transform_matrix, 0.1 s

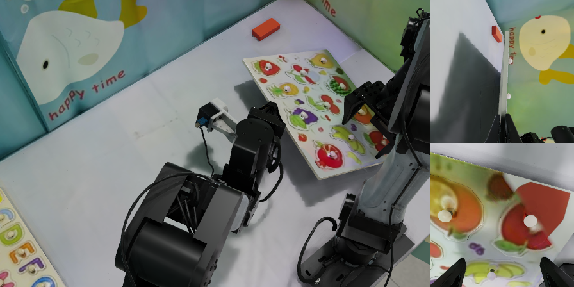R 134 -390 47, 12 26 -96, -99 1 -12, 84. L 274 -283 72, 51 -83 -24, 0 -28 96, 7. Camera -74 129 827, 40 -32 -86, -63 -78 0
right matrix: 0.018 -0.993 0.116 0.134 -0.964 0.013 0.265 -0.390 -0.264 -0.117 -0.957 0.047; gripper: 0.084
left matrix: 0.861 -0.003 0.509 0.274 0.489 -0.275 -0.828 -0.283 0.143 0.961 -0.235 0.072; gripper: 0.007

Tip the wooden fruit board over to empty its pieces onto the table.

right matrix: 0.018 -0.993 0.114 0.134 -0.964 0.013 0.264 -0.396 -0.264 -0.115 -0.958 0.062; gripper: 0.086
left matrix: 0.873 0.007 0.488 0.270 0.467 -0.300 -0.832 -0.282 0.141 0.954 -0.265 0.063; gripper: 0.005
